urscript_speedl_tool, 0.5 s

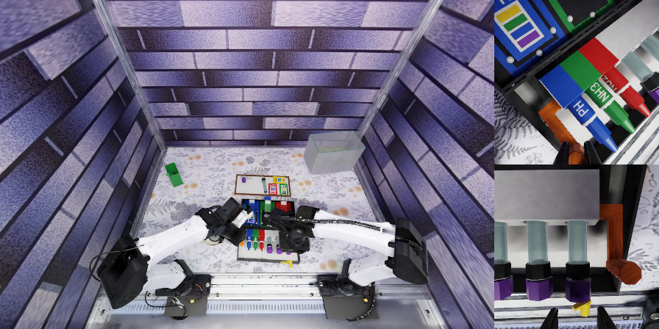R 164 793 246, -1 100 -3, 100 1 -6, 31. L -20 803 296, 44 89 8, 72 -30 -62, 14. Camera 886, 0 76 65, 100 0 0

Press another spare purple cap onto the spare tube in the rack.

speedl(in_tool([0.000, 0.000, 0.027, 0.00, 0.00, 0.00]), a=5) # right
rq_move(174) # right
speedl(in_tool([0.000, 0.000, 0.000, 0.00, 0.00, 0.00]), a=5) # left
rq_move(255) # left
